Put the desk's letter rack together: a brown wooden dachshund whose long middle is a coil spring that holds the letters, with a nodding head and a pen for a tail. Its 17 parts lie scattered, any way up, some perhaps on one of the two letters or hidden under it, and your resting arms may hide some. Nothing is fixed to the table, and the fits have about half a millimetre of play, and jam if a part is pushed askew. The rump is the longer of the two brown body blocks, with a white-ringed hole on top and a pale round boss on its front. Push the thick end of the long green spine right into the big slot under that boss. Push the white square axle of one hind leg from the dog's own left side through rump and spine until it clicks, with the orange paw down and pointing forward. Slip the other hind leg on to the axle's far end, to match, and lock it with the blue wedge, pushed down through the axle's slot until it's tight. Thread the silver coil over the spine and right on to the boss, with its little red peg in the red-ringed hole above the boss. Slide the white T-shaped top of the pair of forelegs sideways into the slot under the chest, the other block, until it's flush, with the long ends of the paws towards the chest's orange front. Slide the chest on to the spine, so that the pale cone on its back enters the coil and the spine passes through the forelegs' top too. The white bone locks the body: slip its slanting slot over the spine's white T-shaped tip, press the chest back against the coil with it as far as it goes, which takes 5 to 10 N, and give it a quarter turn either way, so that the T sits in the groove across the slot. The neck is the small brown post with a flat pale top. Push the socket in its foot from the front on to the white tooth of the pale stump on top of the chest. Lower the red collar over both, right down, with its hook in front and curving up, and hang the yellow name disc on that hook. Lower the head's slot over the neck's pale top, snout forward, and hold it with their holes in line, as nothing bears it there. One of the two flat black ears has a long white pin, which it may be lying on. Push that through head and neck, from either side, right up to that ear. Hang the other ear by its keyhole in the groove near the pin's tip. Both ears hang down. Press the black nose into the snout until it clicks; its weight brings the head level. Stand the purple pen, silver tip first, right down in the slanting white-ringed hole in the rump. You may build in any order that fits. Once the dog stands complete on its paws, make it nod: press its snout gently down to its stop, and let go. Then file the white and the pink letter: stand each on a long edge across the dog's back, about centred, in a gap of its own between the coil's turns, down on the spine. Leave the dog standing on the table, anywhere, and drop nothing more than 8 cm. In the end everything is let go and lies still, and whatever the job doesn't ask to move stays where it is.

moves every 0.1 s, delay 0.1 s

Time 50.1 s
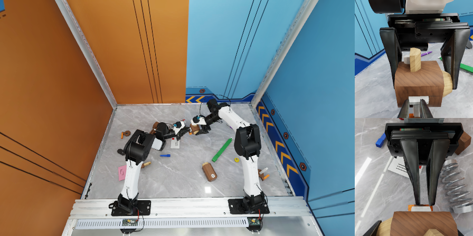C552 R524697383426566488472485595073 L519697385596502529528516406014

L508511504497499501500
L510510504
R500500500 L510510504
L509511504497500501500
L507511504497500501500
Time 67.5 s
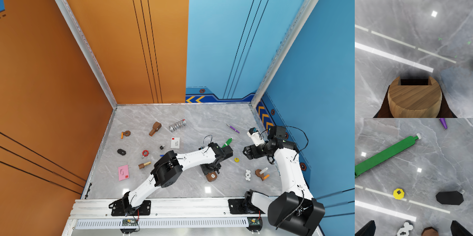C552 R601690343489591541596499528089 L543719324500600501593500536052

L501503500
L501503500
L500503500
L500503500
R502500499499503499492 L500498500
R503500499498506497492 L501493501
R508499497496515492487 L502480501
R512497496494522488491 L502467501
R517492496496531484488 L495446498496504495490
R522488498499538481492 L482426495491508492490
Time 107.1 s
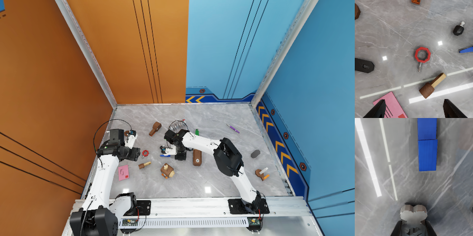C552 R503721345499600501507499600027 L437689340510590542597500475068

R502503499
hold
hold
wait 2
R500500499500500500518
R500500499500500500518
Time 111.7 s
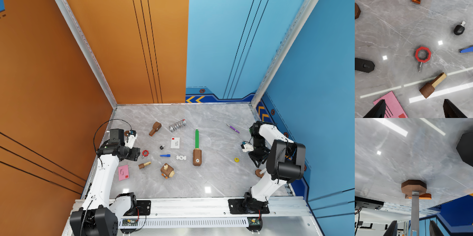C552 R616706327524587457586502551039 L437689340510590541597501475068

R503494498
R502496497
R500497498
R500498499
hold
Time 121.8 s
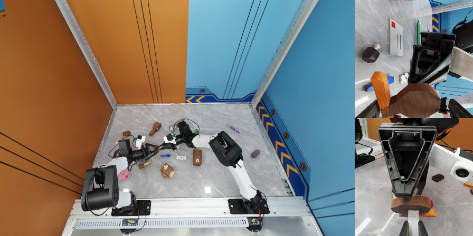C552 R470701352408516464462483591012 L468700349586532540536407497080

L499504510500496503500
L498504508500496503500
L498504507500496503500
L497505506500496503500
L497505506500496502500
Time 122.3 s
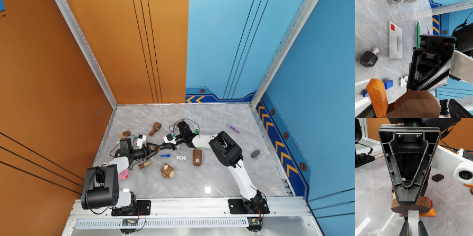C552 R470701352408516464462483591012 L469700350585533541537407497080

L497504506500497502500
L497503505500497502500
L498502504
L499500503
hold
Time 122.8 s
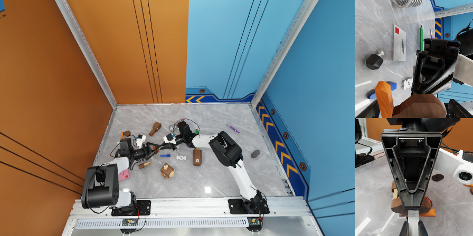C552 R470701352408516464462483591012 L468701352583535543539408499080

hold
hold
hold
L500499500500501500460
L500499500500501500460
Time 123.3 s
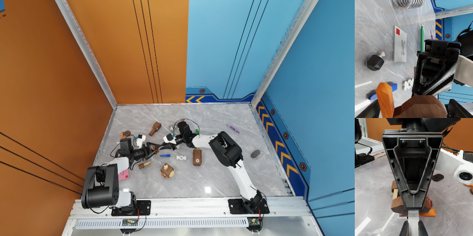C552 R470701352408516464462483591012 L468701352583535544539408499062

L500499500500501500460
L500499500500501500460
L500499500500501500460
hold
hold
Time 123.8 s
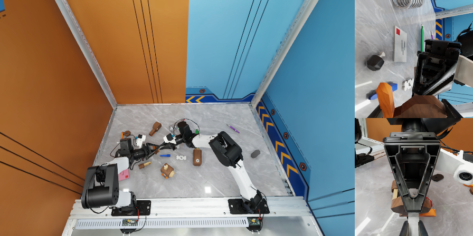C552 R470701352408516464462483591012 L468701352583535543539408499062

hold
hold
hold
hold
hold
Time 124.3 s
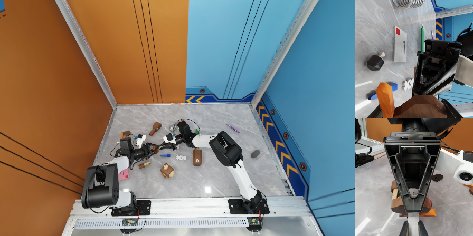C552 R470701352408516465462483591012 L468701352583535543539408499062

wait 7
R501500499500500500514
R501500499500500500514
R501500499500500500512
hold
hold
hold
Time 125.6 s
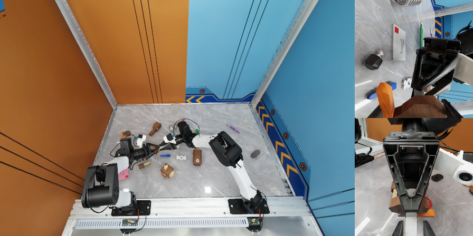C552 R470701352408516465462483591024 L468701352584534542539408498062

R503499501
R505497503 L499501502
R512492505 L499501502
R518488505 L499501502
R524477508496503496500 L499500504501500502490
R527464509493507492500 L500500506502501503490
R519452504487515486500 L502500512504505506490
R511449499481522480500 L503499517506508508490
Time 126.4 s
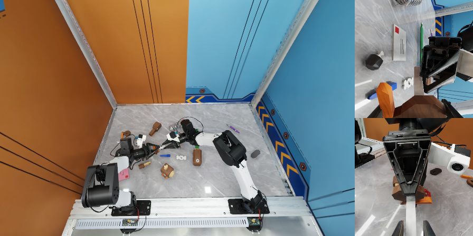C552 R477696356407520469467491594024 L469701353584535541539408498062

R508458495475529475511 L510499518507512509490
R508469493470533472511 L516500515505515509490
R514480491467537472516 L517500508502516507490
R520485492467540473511 L514499503499516506490
R528487492469544476517 L506496497496513503490
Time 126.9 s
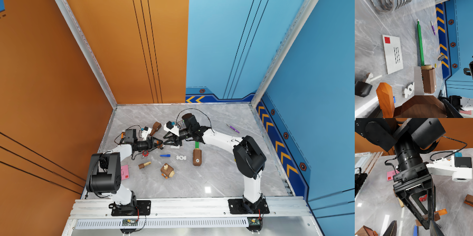C552 R478680353408539491499518598042 L473699360587539530545412485062

R533486490471546478511 L502493493494512500490
R538488486473548480516 L500488489493510497490
R541490485475549482511 L500483486492510494490
R545497481478550484516 L507479483491510491490
R548501480481552484511 L514476481491511490490
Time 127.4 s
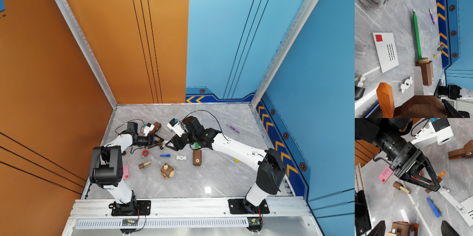C552 R489672345426564522556541572071 L474695361590541516543411483062

R548509475484552485506 L526482476492512490490
R546512472488553486500 L534487474494512491490
R539525465494550486500 L538494472495512492490
R532533461499547485500 L537498473496510493490
R535540463508543484500 L531498476497508494490
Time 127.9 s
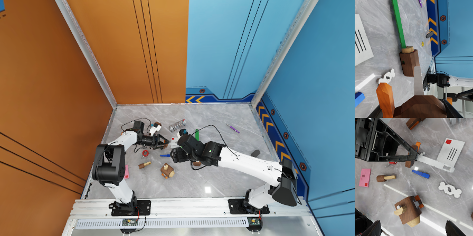C552 R498679327456580542590534528077 L486693353594535500534408482062

R541542470516542483500 L528495479499507495490
R556545485525538480500 L522490484501505495490
R566541497532534478500 L517489487501504495490
R571535510537526480500 L510490491501502495490
R567528517540518482500 L505491495500501496490
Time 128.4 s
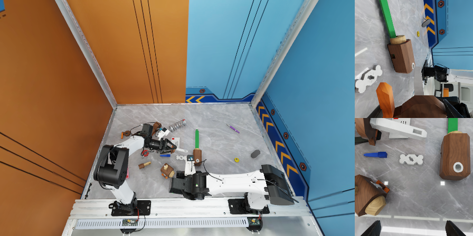C552 R512698314492576565600510501077 L495694347594533493531407481062

R546522525531511489500 L502492495500501497490
R525517530522506495500 L501491495500501497490
R507507531515503501500 L501492495500501497490
R502502530511502502500 L501492495500501497490
R500498523509500499500 L501493495
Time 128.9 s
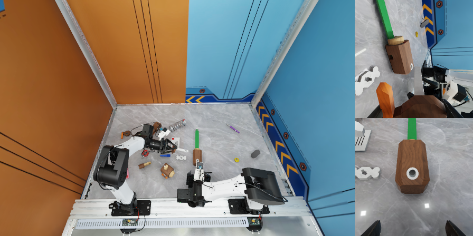C552 R526710321509558581599500489077 L495693347595531493530407481062

R501497517508499497500 L501496496
R502495511507499496500 L501498498
R505495508506499495500
R506494507506500495500
R508495506506501494500
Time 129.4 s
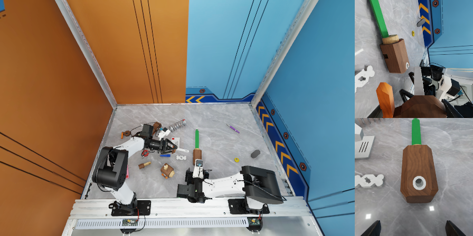C552 R524711325506557582599504490077 L496691346595529492527406480062

R508494506506501494500
R509494506506501494500
R508494505505501495500
R506495504503501496500
R504498502502500497500
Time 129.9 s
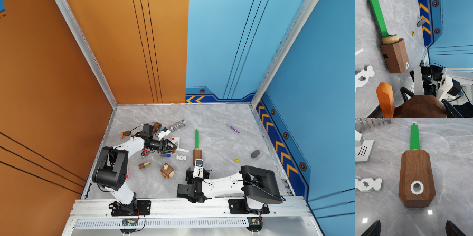C552 R526710326508552585599501490077 L496691346595529492527406480062

R502499501
hold
hold
hold
hold
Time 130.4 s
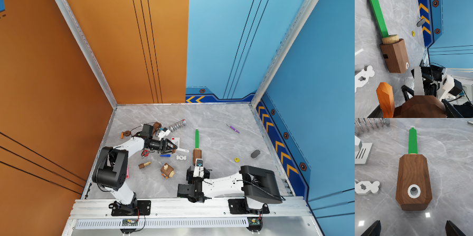C552 R526710326509551585599499490077 L496691346595529492527406480062

R501505504
R502509509500499500500
R502512516
R498513519
R494511519501498504500
R491511518501498504500
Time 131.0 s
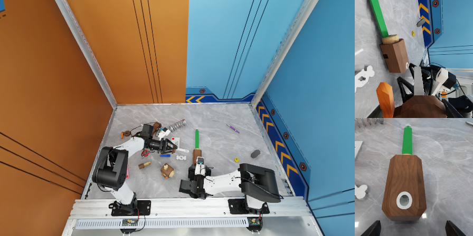C552 R530713331512551585599496489077 L496691346595529492527406480062

R490509516500497505500
R490508515500498505500
R491506512500498505500
R490506509499498505500
R490505505499498505500
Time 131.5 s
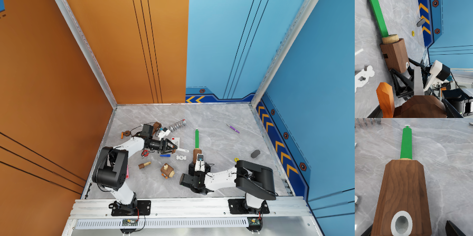C552 R530717337512549586599495489077 L496691346595529492527406480062

R490504503498498504500
R491503501498498504500
R492503500498498504500
R492503500498499505500
R492503500498499505500
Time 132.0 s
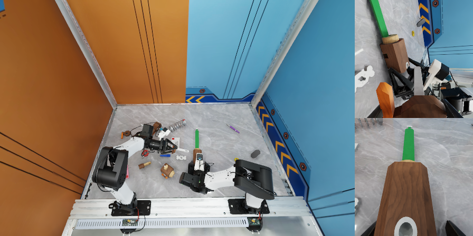C552 R530717338511549586599495490077 L496691346595529492527406480062

R494502500498499504460
R496502500499499503460
R498501500499500502460
R499501500499500501460
R499501500499500501460
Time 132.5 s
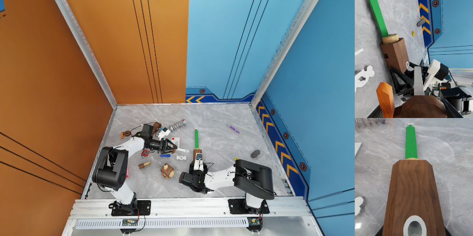C552 R528718338509550586600498491053 L496691346595529492527406480062

R499500500499500501460
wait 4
R499496500 L498497501
R499492500500500500490 L496494502
R497480501 L494491502
R495467501 L494489501
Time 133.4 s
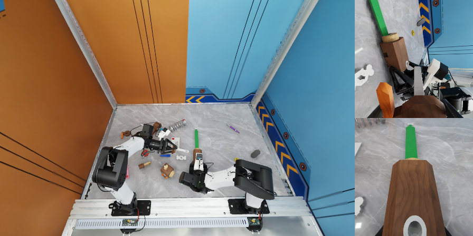C552 R528717338509551585600498491053 L496690346595530492528406481062

R496445500502500501490 L500499500
R498424500506501502490 L506508498
R502432498516502511490 L512510498
R506452495523504519490 L515511497
R513480493525506519490 L515508500
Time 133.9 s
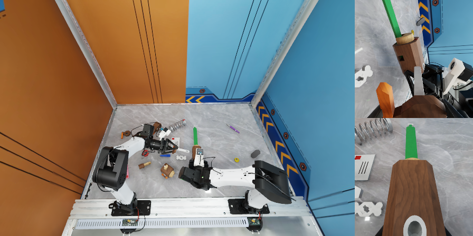C552 R527703336502554584599508493053 L498692345595529491527406481062

R513492495524507519490 L512506502
R506484501523508519490 L508504503
R500474505522508519490 L505504503500498500490
R497469507520508515490 L502503503
R499470507518507511490 L500504502
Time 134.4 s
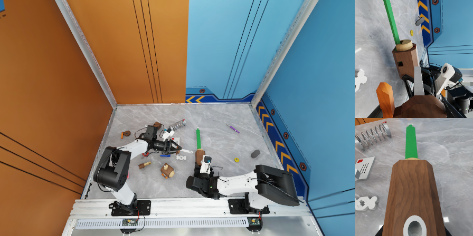C552 R530709333496546589597522493053 L502692345595528491526405481062

R502472506516507507490 L500505501
R503474505514506504490 L499505500
R503475505513506503490 L499506500
R503475505513506503490 L499505500
R504477505513506503490 L500504500
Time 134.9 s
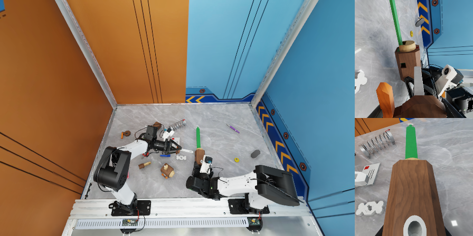C552 R530707333495543590596526493053 L502693346595528492527405481062

R505479505511506502490 L500502501
R506482505509505501490
R506486504507504500490
R504489503505503500490
R503494502503502500490
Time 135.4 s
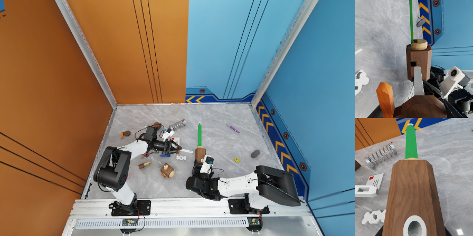C552 R530703334497535594595529492053 L502693346595529492527406481062

R502498501
hold
hold
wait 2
L502500499501499500490
L505499498501498500490
